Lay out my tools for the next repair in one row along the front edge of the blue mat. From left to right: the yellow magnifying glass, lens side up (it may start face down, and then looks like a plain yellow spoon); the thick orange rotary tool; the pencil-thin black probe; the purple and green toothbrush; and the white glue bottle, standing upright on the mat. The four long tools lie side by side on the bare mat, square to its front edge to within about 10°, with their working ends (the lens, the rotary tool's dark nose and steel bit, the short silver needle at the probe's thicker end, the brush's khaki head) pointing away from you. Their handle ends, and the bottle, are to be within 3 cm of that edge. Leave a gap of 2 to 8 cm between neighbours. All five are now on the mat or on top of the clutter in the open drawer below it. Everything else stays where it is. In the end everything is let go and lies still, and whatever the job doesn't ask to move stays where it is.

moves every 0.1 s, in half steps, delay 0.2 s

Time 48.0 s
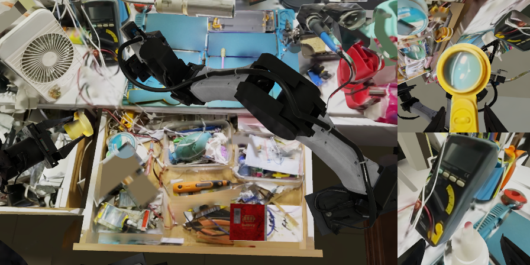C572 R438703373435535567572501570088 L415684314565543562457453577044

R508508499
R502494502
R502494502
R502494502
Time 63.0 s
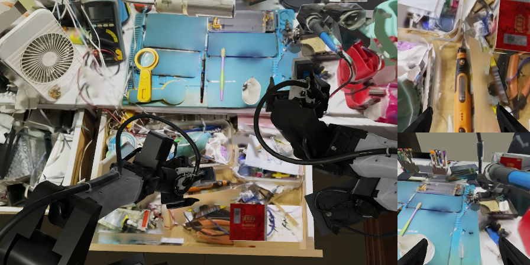C572 R535685338497536593600499504083 L476728285553584502508498400074

L513556495497494508492
L507560491495494510500
L503554492497494510500
L501548494497494508500
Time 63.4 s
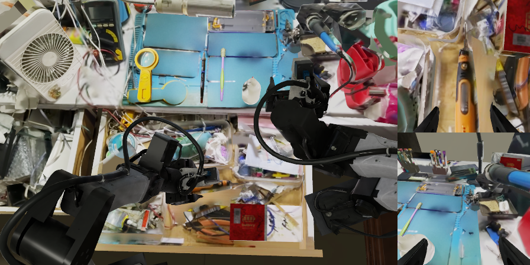C572 R535685338497536593600499504083 L479734286554584503508499400059

L503538492497496506500
L505530490496496504500
L498518496
L492510503502498502500
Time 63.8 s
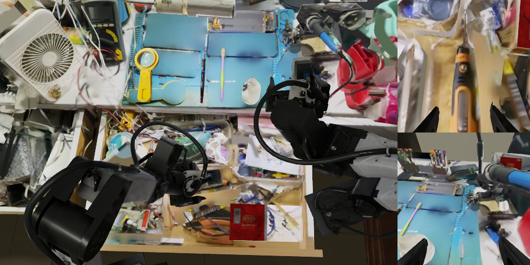C572 R535685338497536593600499504083 L480741286554584503509498400059

L493504505
L494504501
L494506499
L494506499
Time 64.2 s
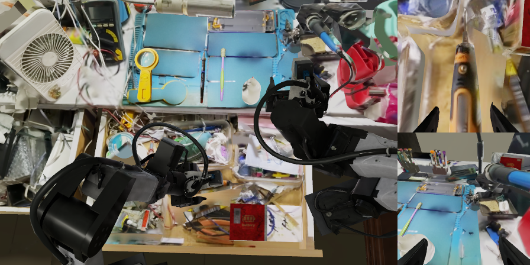C572 R535685338497536593600499504083 L480742286554584503509498400059

L494506501
L494504499
L494504499
L496504500
L496504500
L496504500
L496504500
L496504500
L496504500
L498502500500498504460
L500500502500498504460
L500500502500498504463
L502500502500498502467
